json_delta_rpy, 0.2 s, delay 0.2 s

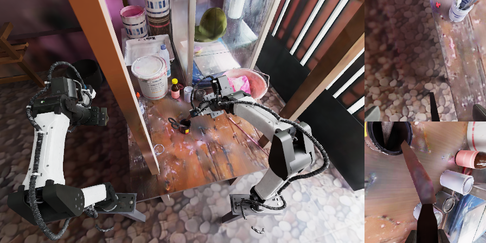R 400 -102 160, 50 35 -79, 70 38 61, 21. L 275 358 241, 47 2 -88, 1 -100 -2, 93. Camera -129 -5 826, 56 1 -83, 1 -100 -1

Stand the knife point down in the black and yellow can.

{"right": {"position": {"x": -4.4, "y": 5.6, "z": -9.3}, "rotation": {"roll": 0.0, "pitch": 0.5, "yaw": 0.1}, "grip": 0.11}, "left": {"grip": 1.00}}
